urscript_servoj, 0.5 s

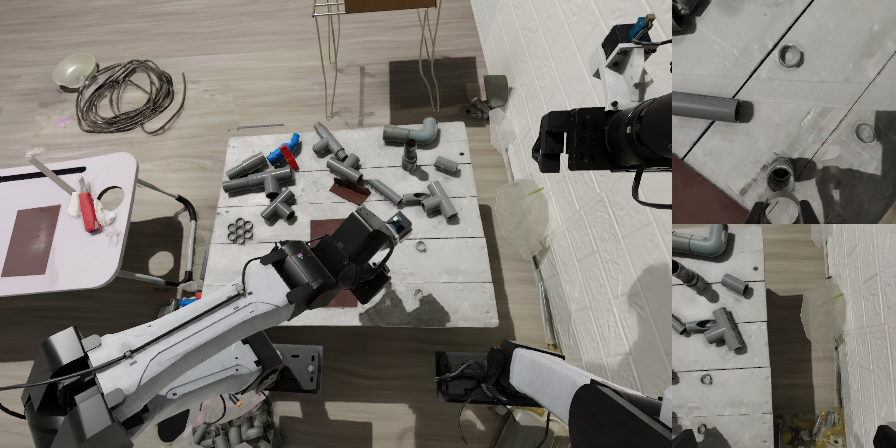R joints -12 77 97 -84 -6 -11, 273 -254 306, 45 1 -89, 0 -100 -1, 95. L joints -49 66 37 -32 1 0, 180 3 88, 31 -37 -87, -76 -65 0, 20. Camera 0 0 700, 39 12 -91, 5 -99 -11
servoj([-0.2179, 1.3380, 1.6945, -1.4692, -0.0994, -0.1872]) # right
rq_move(0) # right
servoj([-0.8515, 1.1491, 0.6523, -0.5665, 0.0096, 0.0019]) # left
rq_move(202) # left

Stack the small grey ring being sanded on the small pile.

servoj([-0.8550, 1.1621, 0.6244, -0.5316, -0.0008, -0.0020]) # left
rq_move(210) # left
